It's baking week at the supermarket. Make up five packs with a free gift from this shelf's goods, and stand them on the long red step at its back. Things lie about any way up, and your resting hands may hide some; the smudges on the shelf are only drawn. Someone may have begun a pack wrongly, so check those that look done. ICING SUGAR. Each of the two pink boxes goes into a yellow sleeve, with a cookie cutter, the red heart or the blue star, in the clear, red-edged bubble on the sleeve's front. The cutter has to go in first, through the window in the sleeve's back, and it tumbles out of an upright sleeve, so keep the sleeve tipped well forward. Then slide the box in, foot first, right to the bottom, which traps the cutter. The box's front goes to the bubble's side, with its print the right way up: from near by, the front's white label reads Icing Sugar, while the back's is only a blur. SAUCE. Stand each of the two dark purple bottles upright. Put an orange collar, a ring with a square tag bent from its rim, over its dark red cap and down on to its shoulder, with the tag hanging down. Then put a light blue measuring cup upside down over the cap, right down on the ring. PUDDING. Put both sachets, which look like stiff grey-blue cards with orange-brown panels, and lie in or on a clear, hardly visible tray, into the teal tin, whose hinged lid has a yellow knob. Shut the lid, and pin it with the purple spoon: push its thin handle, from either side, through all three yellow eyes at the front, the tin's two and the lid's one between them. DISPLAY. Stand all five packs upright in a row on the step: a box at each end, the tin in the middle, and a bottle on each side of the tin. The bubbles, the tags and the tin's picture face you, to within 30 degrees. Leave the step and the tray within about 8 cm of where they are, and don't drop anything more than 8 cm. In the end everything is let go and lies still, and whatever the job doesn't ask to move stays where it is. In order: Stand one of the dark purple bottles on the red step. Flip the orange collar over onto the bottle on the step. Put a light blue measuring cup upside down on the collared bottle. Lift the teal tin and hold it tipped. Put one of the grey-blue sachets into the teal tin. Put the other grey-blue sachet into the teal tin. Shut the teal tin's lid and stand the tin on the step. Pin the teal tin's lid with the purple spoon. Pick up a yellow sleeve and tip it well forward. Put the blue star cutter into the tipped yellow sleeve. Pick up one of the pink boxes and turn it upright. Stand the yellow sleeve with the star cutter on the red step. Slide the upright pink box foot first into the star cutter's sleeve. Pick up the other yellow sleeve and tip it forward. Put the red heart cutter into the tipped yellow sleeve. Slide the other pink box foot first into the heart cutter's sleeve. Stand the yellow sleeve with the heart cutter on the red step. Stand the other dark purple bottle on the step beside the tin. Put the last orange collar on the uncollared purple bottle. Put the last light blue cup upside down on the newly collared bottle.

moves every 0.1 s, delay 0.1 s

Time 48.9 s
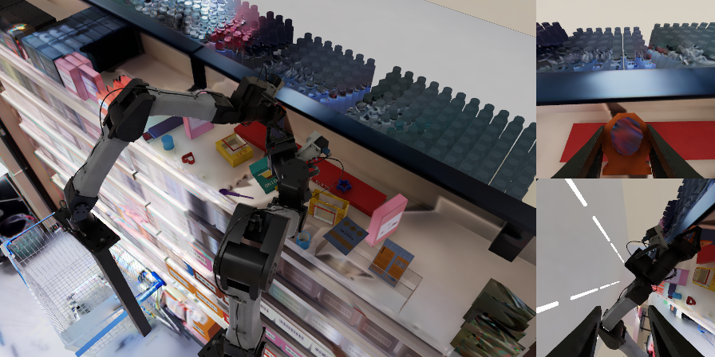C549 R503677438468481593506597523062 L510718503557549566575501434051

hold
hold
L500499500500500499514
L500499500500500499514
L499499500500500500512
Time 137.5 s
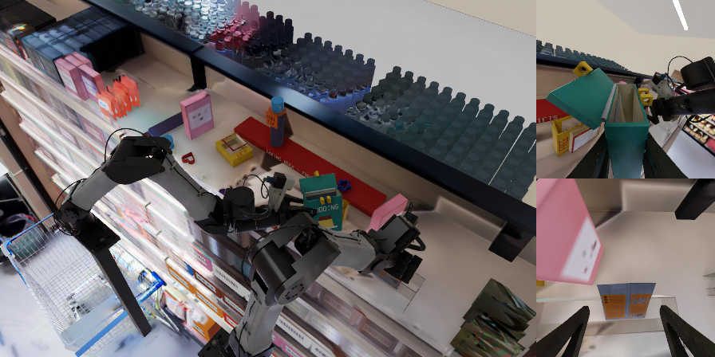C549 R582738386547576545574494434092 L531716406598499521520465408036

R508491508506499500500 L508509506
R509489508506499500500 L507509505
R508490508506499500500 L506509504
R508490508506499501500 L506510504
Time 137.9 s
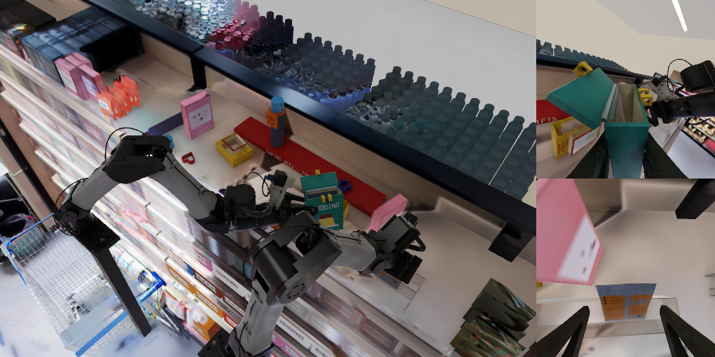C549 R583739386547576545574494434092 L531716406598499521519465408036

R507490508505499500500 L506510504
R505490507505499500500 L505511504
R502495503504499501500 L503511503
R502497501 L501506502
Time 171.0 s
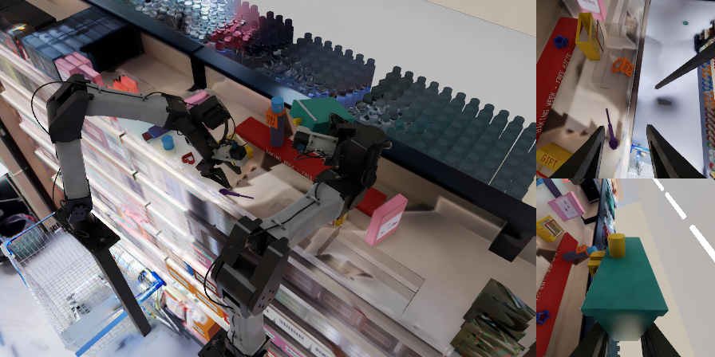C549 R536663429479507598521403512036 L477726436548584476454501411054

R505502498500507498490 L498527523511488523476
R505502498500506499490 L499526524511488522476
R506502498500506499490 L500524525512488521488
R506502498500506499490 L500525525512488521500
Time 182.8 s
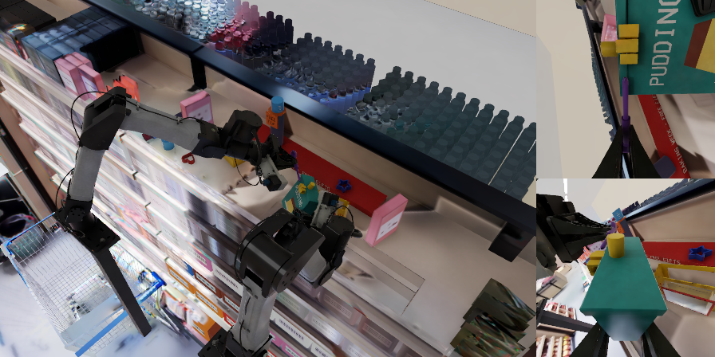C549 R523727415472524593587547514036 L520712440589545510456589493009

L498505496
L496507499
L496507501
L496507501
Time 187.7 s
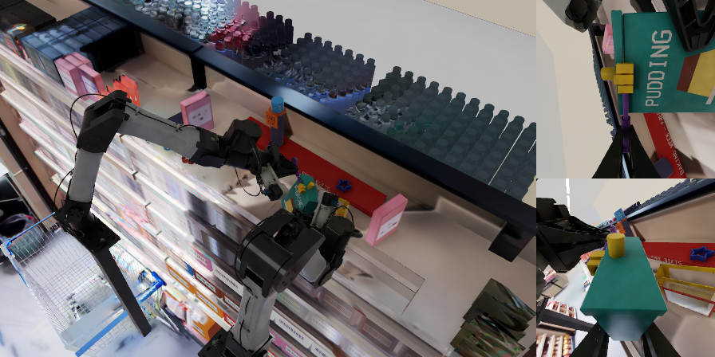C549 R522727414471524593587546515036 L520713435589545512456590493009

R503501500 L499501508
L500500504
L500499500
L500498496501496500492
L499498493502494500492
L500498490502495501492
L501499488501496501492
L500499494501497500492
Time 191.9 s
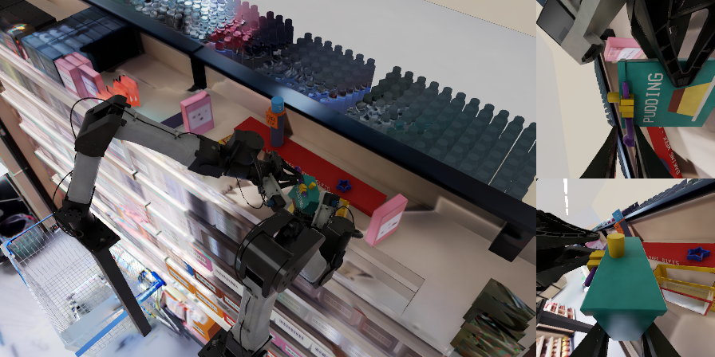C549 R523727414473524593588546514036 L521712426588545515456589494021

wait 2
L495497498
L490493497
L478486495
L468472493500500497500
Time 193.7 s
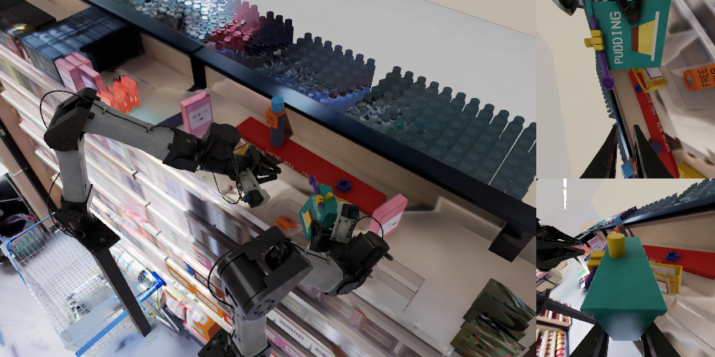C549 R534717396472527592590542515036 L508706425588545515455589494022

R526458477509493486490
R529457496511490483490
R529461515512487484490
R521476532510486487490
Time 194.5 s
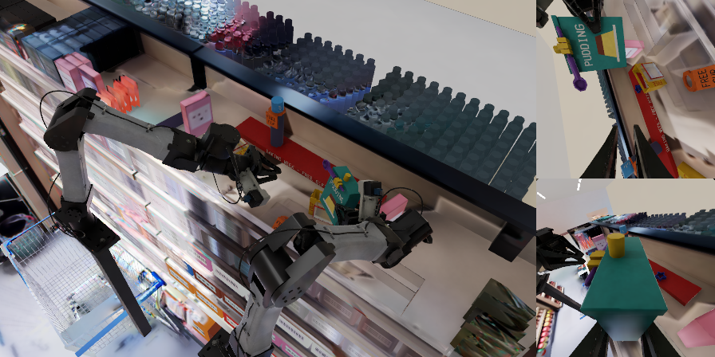C549 R546707405462528588592522533036 L508706425588545515455589493022

R506494537504493497490
R507495545505492495490
R503496535504494498490
R500499534502495499490
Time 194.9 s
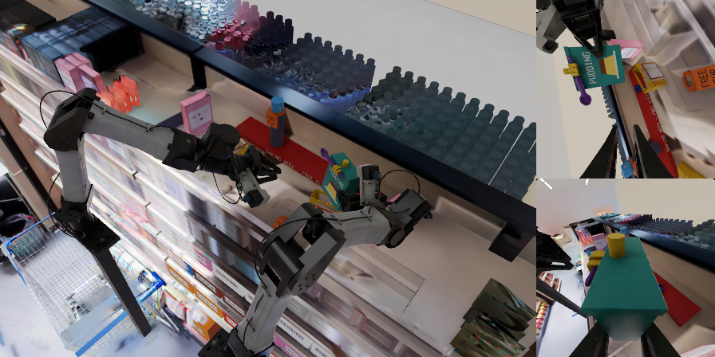C549 R548707417458527587591514539036 L508706425588545515455589493022

R499501537502495500490
R498504544502495499490
R496504534501496501490
R494506533500497502490
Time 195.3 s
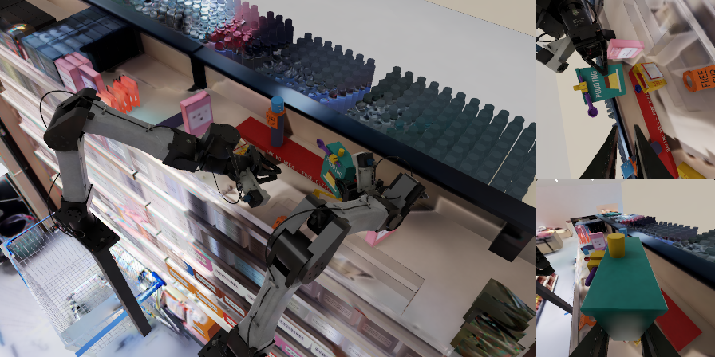C549 R547710429455528585589509544036 L508706425588545515456589493022

R495506536501498501490
R493508542501497501490
R492508533499498503490
R492510533499498503490
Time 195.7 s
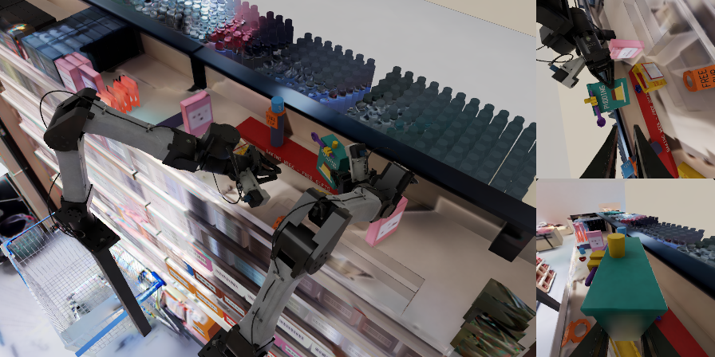C549 R545713439454528584588506546036 L508705425588545515456589493022

R493509536501499501490
R492510542502498500490
R490509532
R490511533499499502490
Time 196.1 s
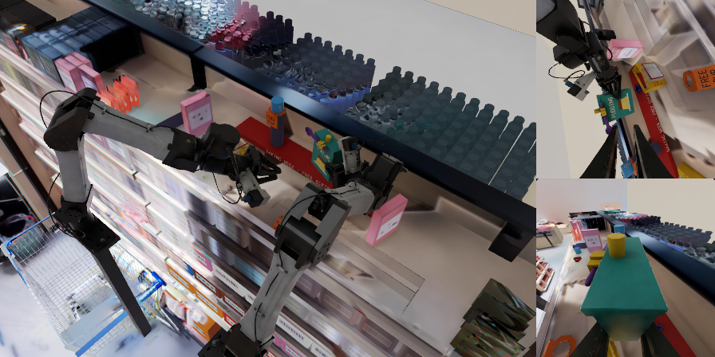C549 R542718450453528584588504548036 L508705425588545515456589493022

R492510536501499501490
R491511542502499500490
R490510532
R489512532499499501490
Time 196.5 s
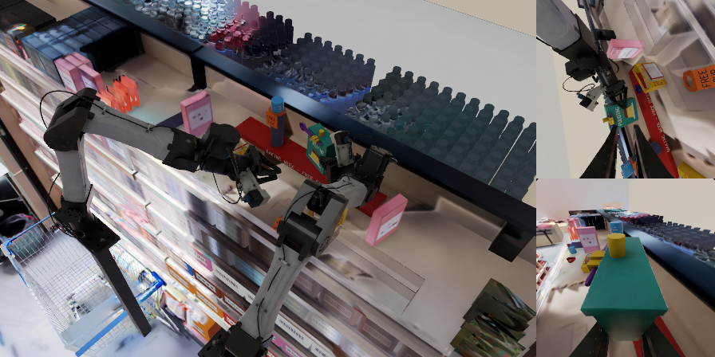C549 R540722460452527583587502549036 L508705425588545515456589493022

R490511536
R490510539502499500490
R489510531
R491514523
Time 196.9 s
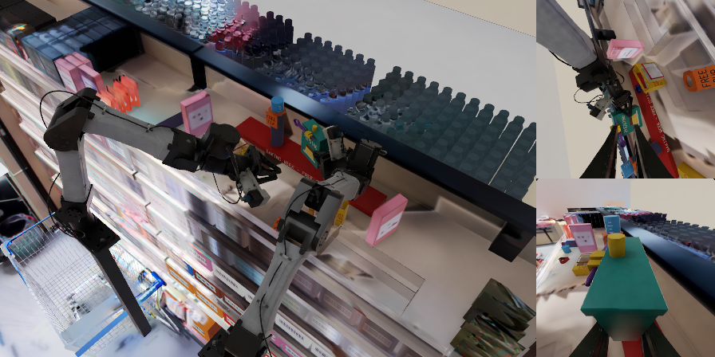C549 R536727470451527583586500551036 L508705425588545515456589493022

R495514517
R498512515
R497511514500500501490
R495508513
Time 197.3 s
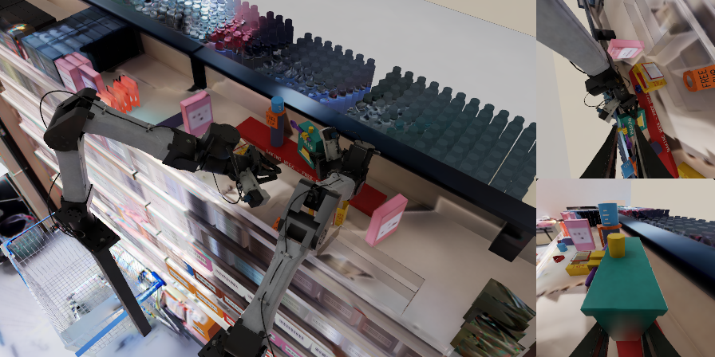C549 R536732473452528583586501550036 L508705425588545515456589493022

R495505510
R496505508502499500490
R497505507
R498507506
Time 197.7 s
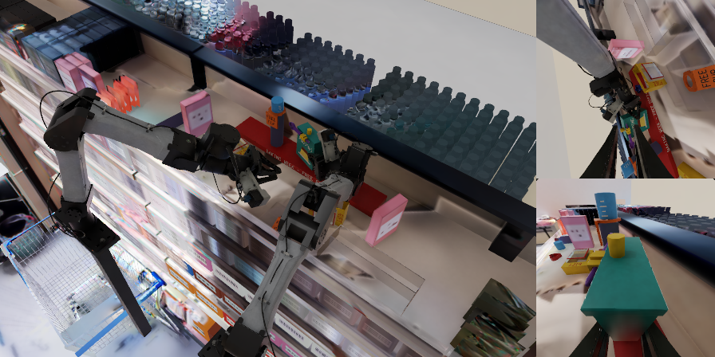C549 R535735474452527583586499550036 L508705425588545515456589493022

R497509505
R497506505
R497503504
R497501504
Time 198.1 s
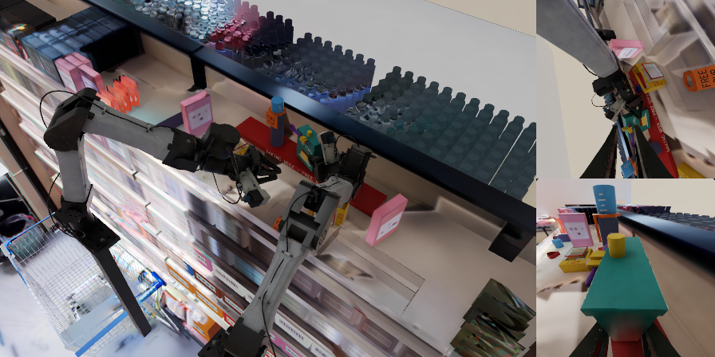C549 R535737474452527583586499550036 L508705425588545515456589493022

R497500504
R497500504
R497501504
R497501504
R497500503
R498497502
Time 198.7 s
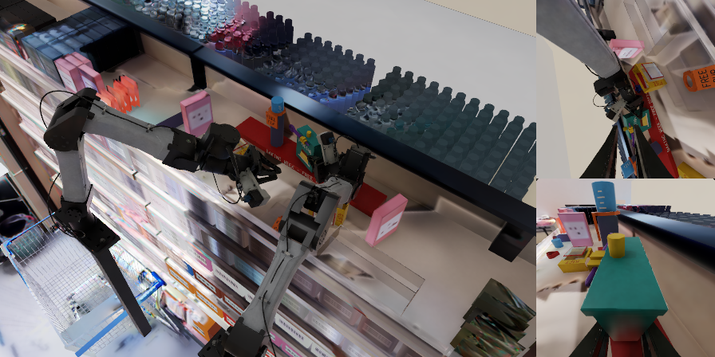C549 R535738475451527583586500551036 L508705425588545515456589493022

R499496501
R500497501
R500498500
hold
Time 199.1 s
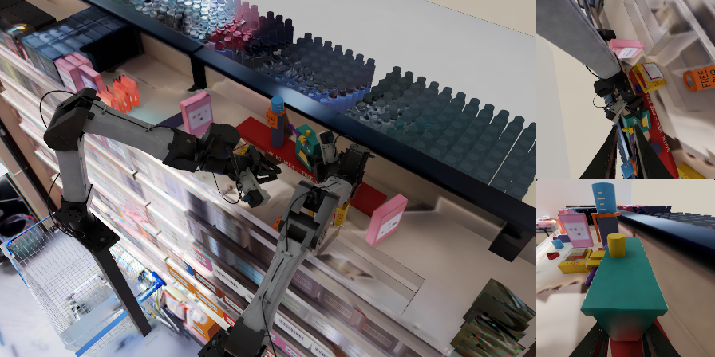C549 R535737475451527583586500551036 L508705425588545515456589493022

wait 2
R500500500
R501501500
R501504500
R501508499
R501508499
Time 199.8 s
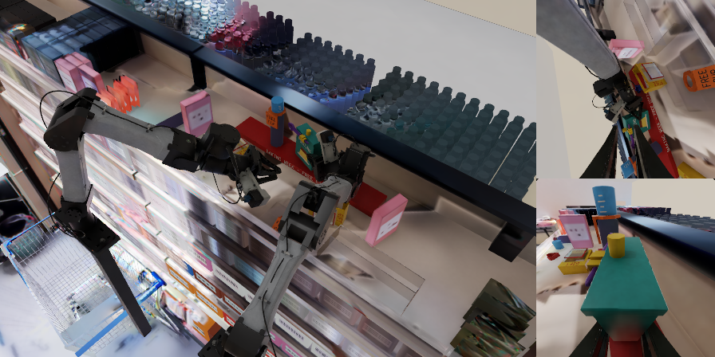C549 R535737476451526583586499551036 L508705425588545515456589493022

R501508499
R502507499
R502505499
R502503499
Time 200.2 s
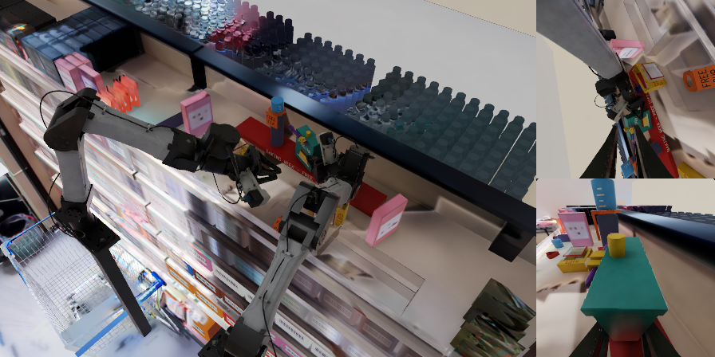C549 R535739476451527583586500551036 L508705425588545515456589493022

R502502499
R502501499
R502501499
R502502499
R502501499
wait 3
R500501500500500499522
R500501500500500499522
R500501500500500500519
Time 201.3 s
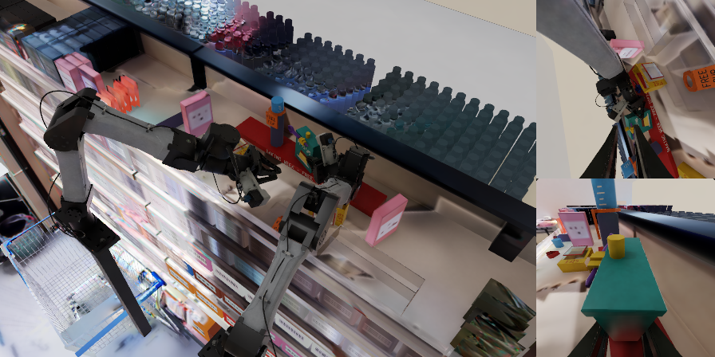C549 R534738476450526583586499552056 L508705425588545515456589493022

R500503499
R501504499
R501505499
R500505499
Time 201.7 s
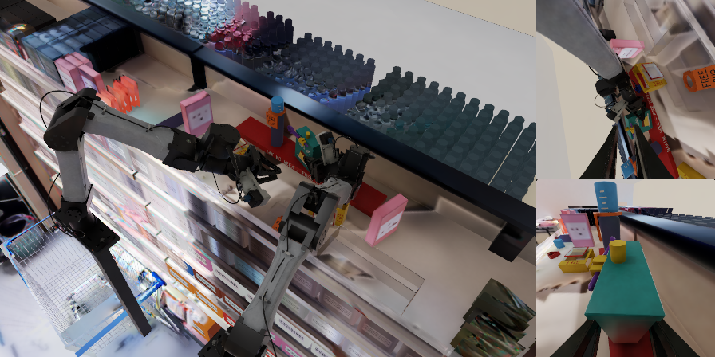C549 R534738476450525583585499552057 L508705425588545515456589493022

R500505499
R500505499
R501505499
R501504499
R500504499
R500504499
R500504499
R500502500
hold
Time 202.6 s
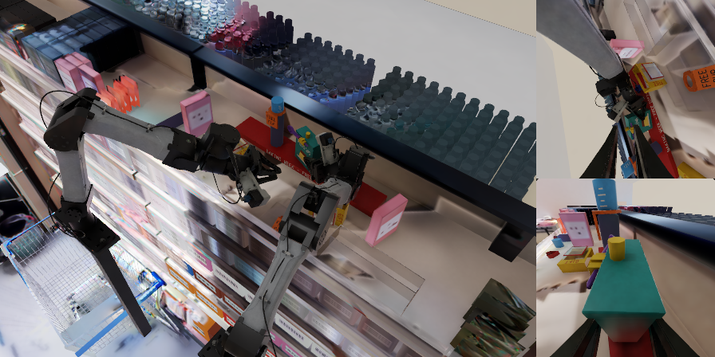C549 R535739476451526583586499551057 L508705425588545515456589493022

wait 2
R501500499 L500500501499500500500
R501498499500500500500 L501501502497500500500
R505491492501499499500 L503507503489500500500
R508484485 L506512502482501500500
R515473477 L508518505477501501500
R521454472505500497500 L510521506474501502500
R521441477508500495500 L510516502477502501500
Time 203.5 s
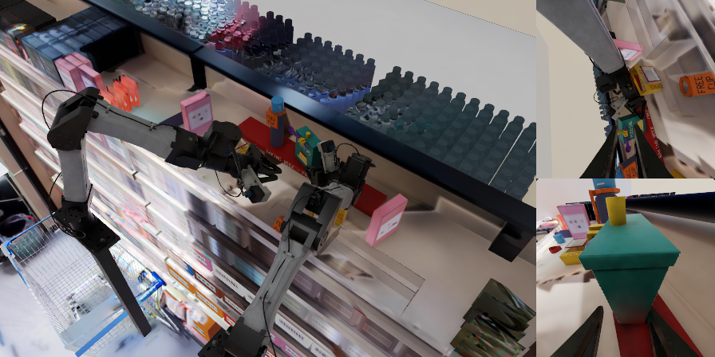C549 R537744469451530582586506550057 L508711427587548509454586478022

R521434478507502494500 L511510500478502499500
R519438477504505495500 L512506500478502498500
R518445477501507496500 L513505501479502498500
R521447476499510496500 L513506503478502499500
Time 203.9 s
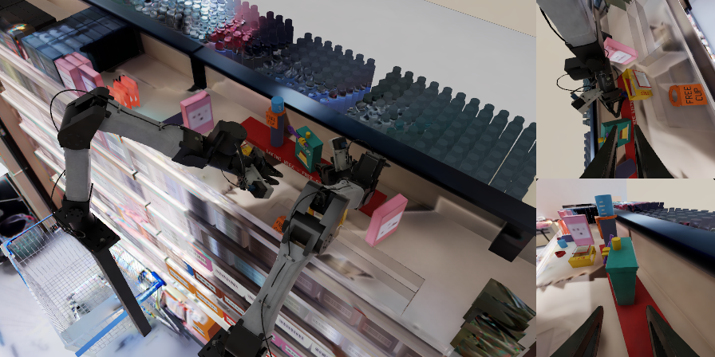C549 R544730461456532584590506544057 L510717429586551499453579460022

R524447475497513496500 L513505503478502499500
R524448476497514496500 L513504502479502499500
R522448477497514496500 L514506503476502499500
R520451476497514497500 L515509504473502499500
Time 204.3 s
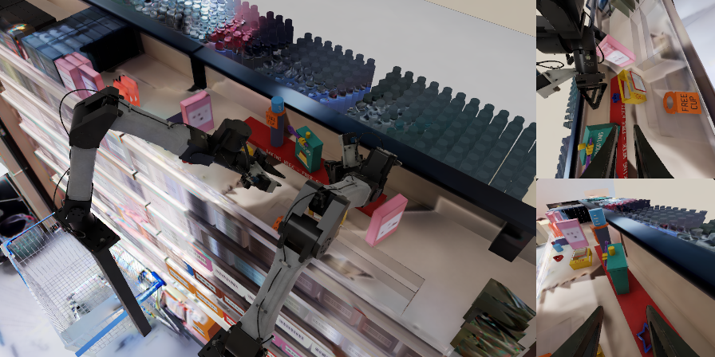C549 R550720453468539586594507532057 L512721431586550489453569445022

R513463484499509497500 L515511506471502499500
R508472491501505498500 L514513506469502500500
R504481496502502499500 L513512505469502500500
R502483496 L513511504468502500500
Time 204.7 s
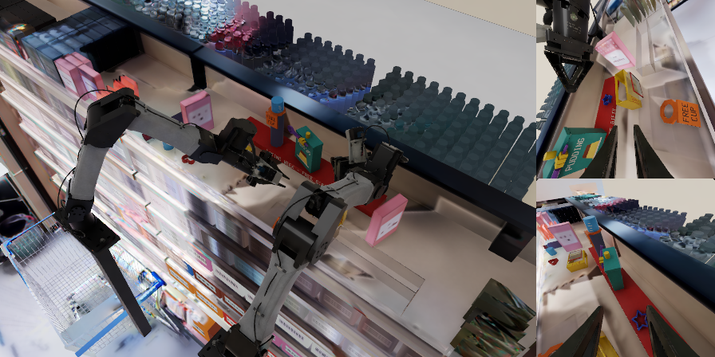C549 R552716451473541587596507527057 L515728435586546477454551427022

R502483497 L513511504468502501540
R502483497 L513512504468502501540
R502483497 L512513505468502501519
R502483497 L511514506468502502500
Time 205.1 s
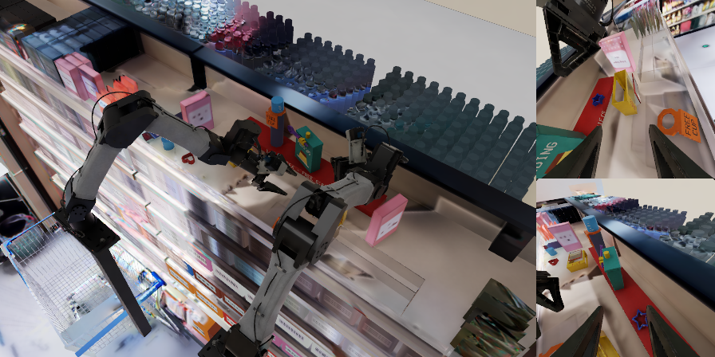C549 R552715451473541587596507527057 L518733438586539468455531416061

R502484497 L511515507469502502500
R500490499 L511514508470502502500
R499497500 L514511501477503501500
L516507496483503501500
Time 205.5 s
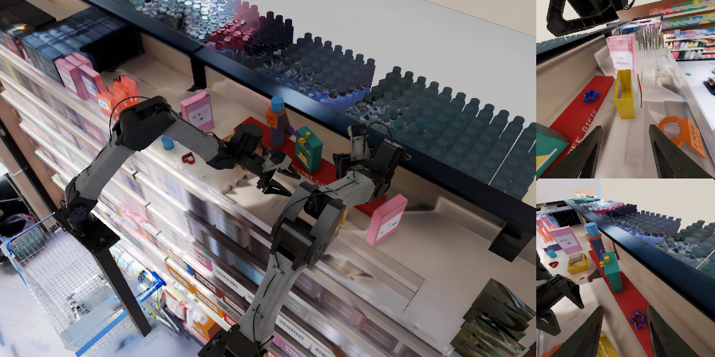C549 R553711450474539588596505526057 L522740441587529459456506410061

R499502500 L516502492489503500500
R499502500 L515500493493503499500
R499502500 L513500493496503499500
R499502500 L512501490497503499500
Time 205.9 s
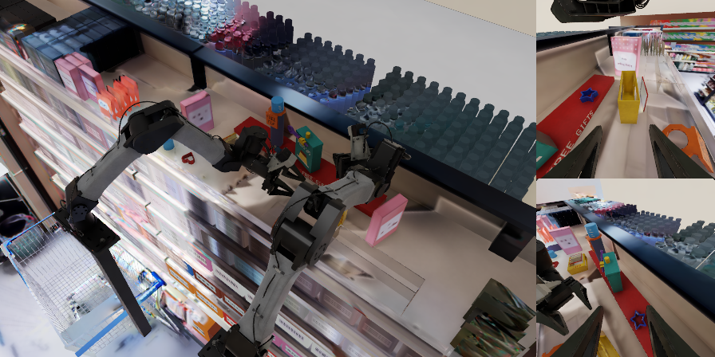C549 R553711450474539588596505526057 L526740441587526458456501410061

R499502500 L512501489498503499500
L512502490499503499500
L513502492
L510502494
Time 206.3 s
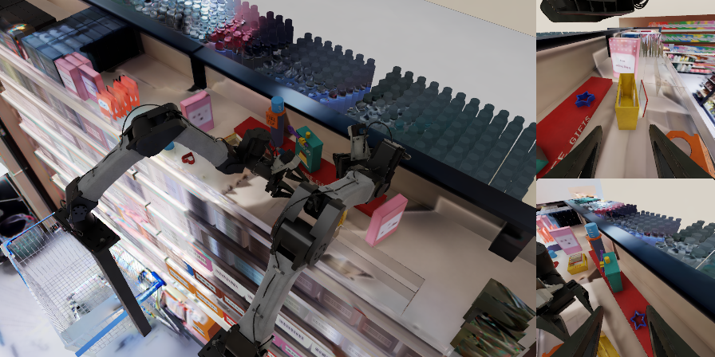C549 R553711450474539588596505526057 L528740439586525457455501411061

L507503495
L505503496
L505503497
L505503497
L505503497
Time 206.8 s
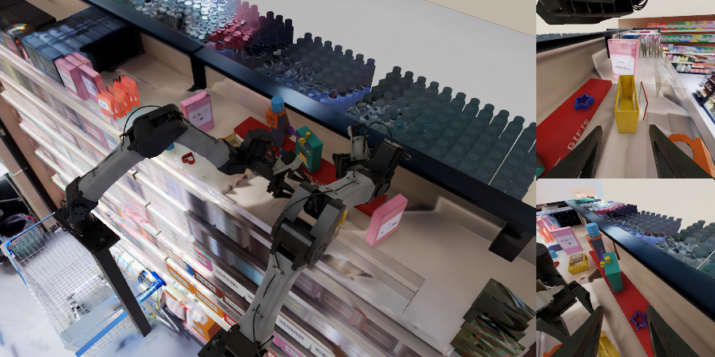C549 R552711450474539588596506526057 L529740438586525456455501411061

L503503497
L502502498
hold
hold
